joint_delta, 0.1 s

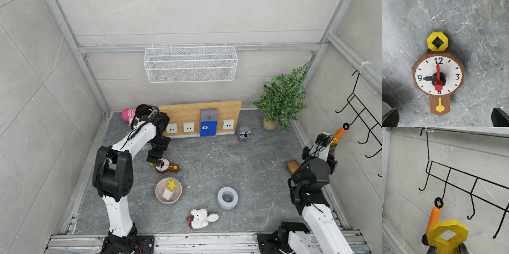R joints -4 42 23 30 46 -24, 253 -446 308, 62 -77 13, -77 -57 27, 17. L joints -17 110 90 -67 0 -91, 356 196 93, 4 -1 -100, 96 -27 4, 94. Camera -132 49 879, 65 0 -76, -1 -100 -1

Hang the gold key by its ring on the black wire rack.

R493611618351712720485 L500509504480498496501
